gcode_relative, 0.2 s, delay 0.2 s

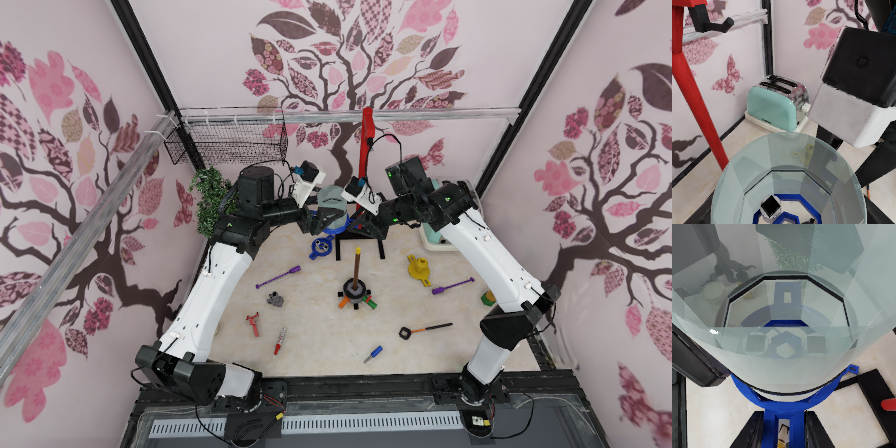R 313 12 374, 26 74 -62, 94 -35 -2, 24. L 330 68 430, 43 -86 -26, -89 -45 -1, 70. Camera -127 63 894, 65 -1 -76, -3 -100 -1

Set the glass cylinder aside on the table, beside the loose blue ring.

T1 G91 G1 X0.3 Y-1.0 Z-1.0 A0.0 B0.0 C0.0 S0.0
T2 G91 G1 X0.1 Y0.0 Z0.4 A0.1 B-0.1 C0.1 S29.5
